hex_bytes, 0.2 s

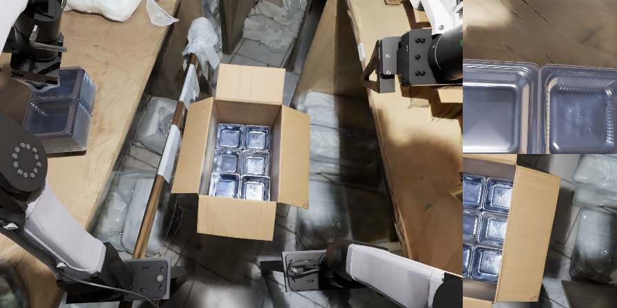R 261 287 264, -4 89 46, 100 1 6, 92. L -388 389 350, -58 81 4, -13 -14 98, 55. Camera 588, 1 91 41, 100 -2 0

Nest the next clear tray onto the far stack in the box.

8008008008008008000007F481290484A82881D639
